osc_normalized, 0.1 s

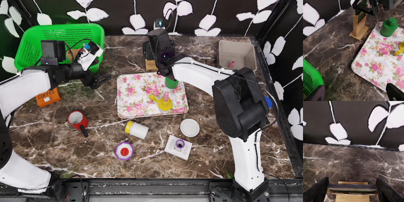R 558 -34 139, 88 9 -47, 9 -100 -1, 75. L 430 183 134, 50 -64 -58, -79 -61 0, 92. Camera -3 -2 719, 45 -1 -89, 0 -100 1

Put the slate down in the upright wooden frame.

[0.000, -0.001, -0.016, 0.000, 0.000, 0.000, -0.37, 0.000, 0.000, 0.000, 0.000, 0.000, 0.000, -0.98]
